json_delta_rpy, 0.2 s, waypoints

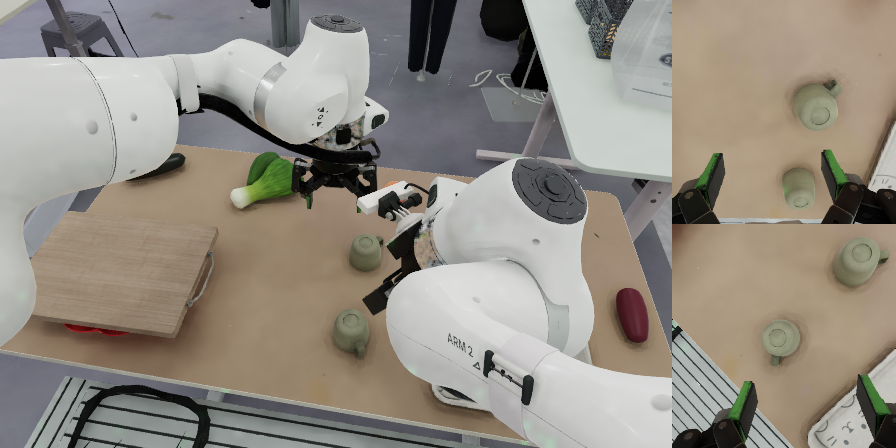R 377 -99 175, 26 31 -91, 75 -66 -1, 81. L 552 20 146, -1 1 -100, 7 -100 -1, 81. Camera -1 -71 744, 65 10 -75, 16 -99 0

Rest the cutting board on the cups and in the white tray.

{"right": {"position": {"x": -11.8, "y": 66.1, "z": -6.6}, "rotation": {"roll": -3.5, "pitch": 3.0, "yaw": -1.0}, "grip": 1.00}, "left": {"position": {"x": -5.8, "y": 69.2, "z": -0.2}, "rotation": {"roll": -0.1, "pitch": -0.4, "yaw": 5.4}}}
